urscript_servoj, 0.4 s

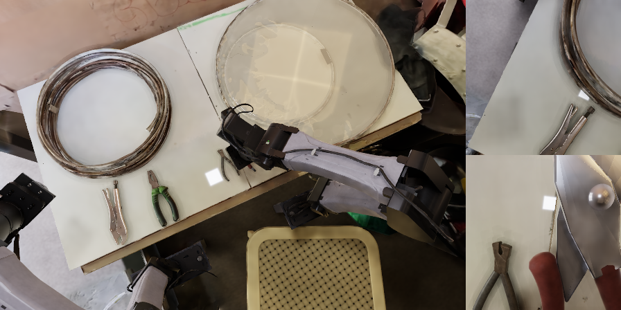R joints 35 74 43 -40 5 27, 222 -83 60, 30 12 -95, 14 -99 -8, 15. L joints 30 76 87 -74 3 4, 260 373 257, 41 18 -89, 42 -91 0, 80. Camera 70 10 796, 19 -9 -98, -42 -91 0
servoj([0.6158, 1.2915, 0.7557, -0.6977, 0.0853, 0.4710]) # right
rq_move(213) # right
servoj([0.5178, 1.3244, 1.5269, -1.2955, 0.0540, 0.0733]) # left
rq_move(33) # left

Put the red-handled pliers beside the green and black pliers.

servoj([0.6223, 1.2431, 0.7552, -0.6956, 0.0857, 0.4664]) # right
rq_move(255) # right
